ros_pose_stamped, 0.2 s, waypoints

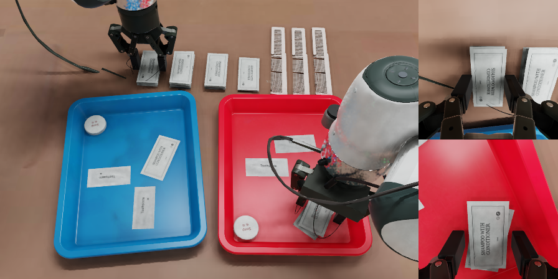R 258 -201 17, 0 0 -100, -48 -88 0, 57. L 599 134 24, 0 0 -100, -7 -100 0, 46. Camera -3 -5 702, 51 1 -86, 0 -100 -1
right_pose: {position: {x: 0.2578, y: -0.2006, z: 0.0173}, orientation: {x: 0.969, y: -0.247, z: 0.001, w: 0.000}}
right_gripper: {position: 0.0566}
left_pose: {position: {x: 0.5991, y: 0.1339, z: 0.0237}, orientation: {x: 0.999, y: -0.037, z: -0.001, w: 0.000}}
left_gripper: {position: 0.0457}

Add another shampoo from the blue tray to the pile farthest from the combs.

right_pose: {position: {x: 0.2578, y: -0.2003, z: 0.0174}, orientation: {x: 0.969, y: -0.246, z: 0.001, w: 0.000}}
right_gripper: {position: 0.0552}
left_pose: {position: {x: 0.5989, y: 0.1350, z: 0.0244}, orientation: {x: 0.999, y: -0.036, z: -0.002, w: -0.002}}
left_gripper: {position: 0.0371}
